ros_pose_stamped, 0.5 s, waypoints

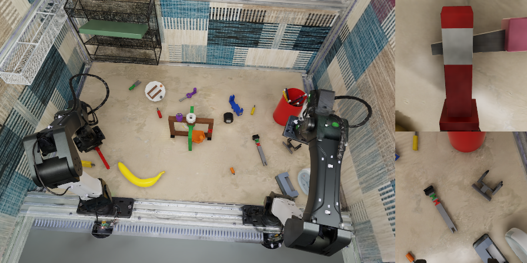R 228 -340 256, 46 -9 -88, -29 -96 -5, 46. L 227 392 40, 5 2 -100, 63 -77 1, 13. Camera -184 -28 946, 49 1 -87, 6 -100 2
right_pose: {position: {x: 0.2283, y: -0.3404, z: 0.2556}, orientation: {x: 0.959, y: -0.148, z: 0.243, w: 0.009}}
right_gripper: {position: 0.0456}
left_pose: {position: {x: 0.2267, y: 0.3924, z: 0.0401}, orientation: {x: -0.941, y: -0.336, z: -0.026, w: 0.003}}
left_gripper: {position: 0.0134}

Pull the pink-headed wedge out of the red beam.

right_pose: {position: {x: 0.2339, y: -0.2662, z: 0.2476}, orientation: {x: 0.973, y: -0.101, z: 0.196, w: -0.067}}
right_gripper: {position: 0.0436}
left_pose: {position: {x: 0.2119, y: 0.3612, z: 0.1023}, orientation: {x: -0.958, y: -0.273, z: -0.076, w: -0.046}}
left_gripper: {position: 0.0000}
